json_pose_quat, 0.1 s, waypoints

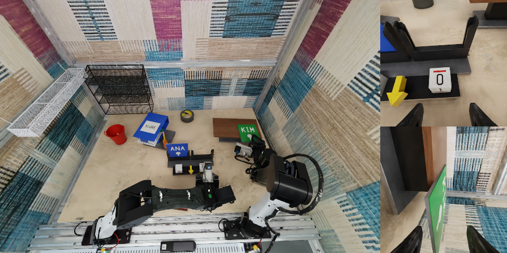R 403 -420 106, 99 -8 -12, 12 0 99, 59. L 229 -141 59, 84 -2 -54, -3 -100 0, 60. Camera -66 -59 784, 65 -1 -76, -3 -100 -1
{"right": {"position": [0.403, -0.420, 0.106], "rotation": [0.489, 0.546, 0.512, 0.448], "gripper": 0.059}, "left": {"position": [0.229, -0.141, 0.059], "rotation": [0.006, 0.876, -0.014, 0.481], "gripper": 0.060}}

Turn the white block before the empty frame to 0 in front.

{"right": {"rotation": [0.489, 0.542, 0.511, 0.454], "gripper": 0.060}, "left": {"position": [0.238, -0.133, 0.040], "rotation": [-0.007, 0.873, -0.006, 0.487]}}
